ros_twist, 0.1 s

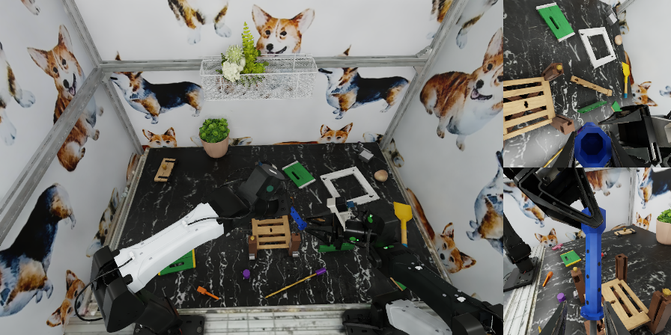R 220 -108 213, 25 96 -10, 95 -27 -17, 36. L 257 -37 272, 45 -59 -67, -18 -80 58, 28. Camera -130 61 891, 64 -1 -76, -3 -100 -1

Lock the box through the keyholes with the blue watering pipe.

right_twist: {linear: {x: 0.009, y: 0.063, z: -0.003}, angular: {x: -0.01, y: 0.00, z: 0.09}}
right_gripper: {position: 0.036}
left_twist: {linear: {x: 0.003, y: -0.001, z: -0.003}, angular: {x: 0.00, y: 0.00, z: 0.00}}
left_gripper: {position: 0.000}
